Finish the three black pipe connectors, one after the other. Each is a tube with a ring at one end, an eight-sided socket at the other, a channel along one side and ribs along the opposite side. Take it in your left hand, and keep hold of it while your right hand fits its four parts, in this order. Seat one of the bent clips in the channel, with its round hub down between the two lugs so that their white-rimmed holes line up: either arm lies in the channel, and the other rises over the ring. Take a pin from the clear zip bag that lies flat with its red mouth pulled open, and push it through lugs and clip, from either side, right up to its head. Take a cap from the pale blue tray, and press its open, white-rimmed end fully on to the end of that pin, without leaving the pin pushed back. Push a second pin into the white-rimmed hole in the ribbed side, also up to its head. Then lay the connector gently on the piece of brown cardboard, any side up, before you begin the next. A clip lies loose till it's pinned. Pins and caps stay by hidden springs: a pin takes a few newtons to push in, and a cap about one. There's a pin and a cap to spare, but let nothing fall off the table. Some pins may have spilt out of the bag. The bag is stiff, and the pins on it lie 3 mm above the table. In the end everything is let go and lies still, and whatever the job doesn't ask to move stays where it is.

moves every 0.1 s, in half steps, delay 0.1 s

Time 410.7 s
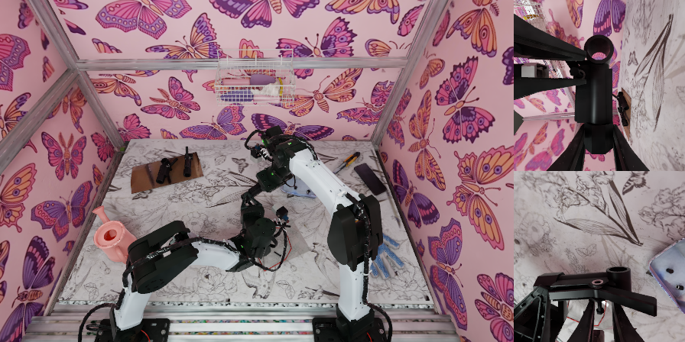C552 R507680374471594518578512561019 L485682371478502598494600496030

R512508477490500494500 L493510503497498505490
R512508477490500494500 L492510505497498505490
R513508475490500494500 L491510506497498505490
R513508475490500494500 L491510506497498505490
R512508477490500494500 L491510506497498505490
R513508475490500494500 L491510506497498505490
R513508475490500494500 L491512506497498505490
R513508475490500494500 L492510505497498505490
R513508475490500494500 L493510503497498505490
R513508475490500494500 L493510503497498505490
R512508477490500494500 L493510503497498505490
R512508477490500494500 L493510503497498505490
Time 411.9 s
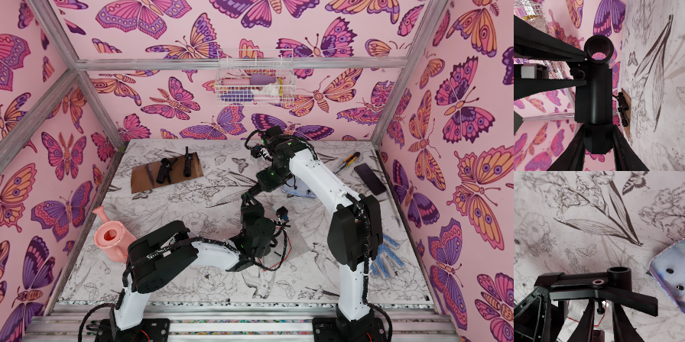C552 R507680374471594517579513561019 L485682371479502598494600496030

R510506480492500495500 L493510503497498505490
R508504484493500496500 L492508502
R507504485495500497500 L492506502
R506504487495500497500 L492506502
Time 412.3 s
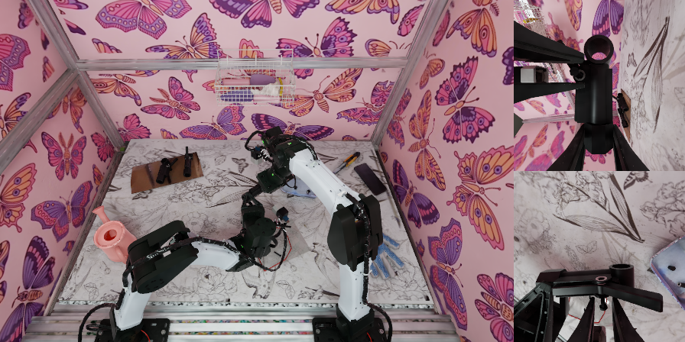C552 R507680373472595516579513560019 L485683371480503598493600496030

R506502490 L492506502
R505502489 L492506502
R505502492 L492506502
R505502492 L492506502
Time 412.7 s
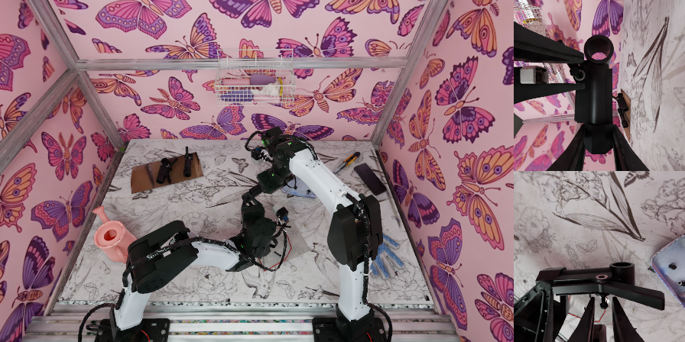C552 R508681373473595515579513560019 L485683371480503598493600495030

R505502492 L492506502
R505502492 L492504502
R505502492 L493504500
R505502492 L496502500
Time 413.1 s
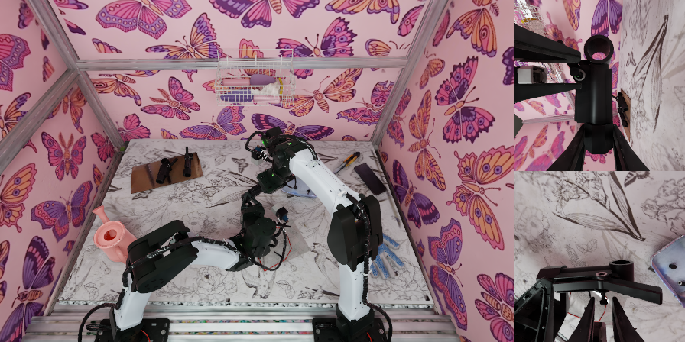C552 R508681372473595515579513560019 L485683371479503598492600495030

R505502492 L496502500
R504502493 L496502500
R503502495 L496502500
R502500497 L496502500
